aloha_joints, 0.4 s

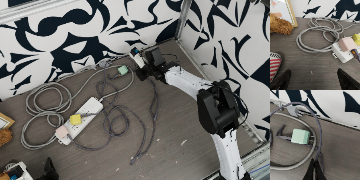R joints 4 135 105 -15 -11 -10, 616 -238 55, 67 23 -70, 32 -95 0, 4. L joints 4 91 21 45 9 -3, 386 307 64, 90 -9 -42, -6 -99 10, 95. Camera 164 -9 776, 43 -20 -88, -45 -89 -1
[0.064, 1.597, 0.374, 0.793, 0.149, -0.047, 1.00, 0.062, 2.350, 1.824, -0.263, -0.188, -0.178, 0.04]

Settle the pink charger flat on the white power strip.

[0.064, 1.597, 0.374, 0.793, 0.149, -0.047, 1.00, 0.127, 2.285, 1.827, -0.267, -0.188, -0.156, 0.00]
